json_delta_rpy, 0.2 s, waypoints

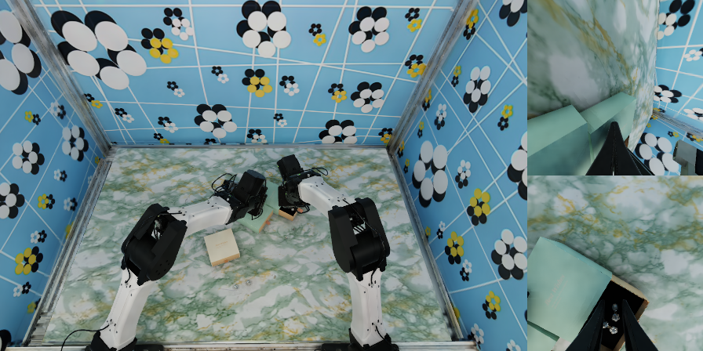R 467 -154 37, 39 -1 -92, 1 -100 2, 24. L 485 -51 47, 65 -33 -68, 59 -34 73, 0. Camera -86 -48 905, 61 -1 -80, 0 -100 1

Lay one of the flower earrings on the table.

{"right": {"rotation": {"roll": 0.1, "pitch": 0.1, "yaw": 0.0}, "grip": 0.23}, "left": {"position": {"x": -2.4, "y": 2.0, "z": -5.6}, "rotation": {"roll": 1.0, "pitch": 1.4, "yaw": -0.4}}}
